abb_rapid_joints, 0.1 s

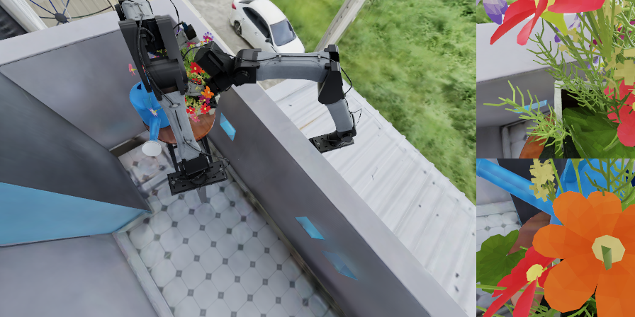R joints 65 138 123 -33 -12 -28, 236 274 128, 9 68 -72, 98 5 17, 8. L joints 7 123 103 -82 48 96, 390 231 143, -4 -76 -65, -99 -5 12, 8. Camera -168 313 672, 28 -24 -93, -31 -94 15
T_ROB_R: MoveAbsJ [64.6,137.8,123.4,-33.4,-12.0,-27.5], vmax, fine, tool0;
T_ROB_R: g_MoveTo 7.6;
T_ROB_L: MoveAbsJ [6.9,122.8,103.2,-81.7,48.4,96.2], vmax, fine, tool0;
T_ROB_L: g_MoveTo 7.7;

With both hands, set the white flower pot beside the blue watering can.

T_ROB_R: MoveAbsJ [65.1,137.2,121.2,-33.1,-12.1,-26.5], vmax, fine, tool0;
T_ROB_R: g_MoveTo 1.2;
T_ROB_L: MoveAbsJ [6.8,122.1,100.6,-81.0,48.1,95.9], vmax, fine, tool0;
T_ROB_L: g_MoveTo 2.3;
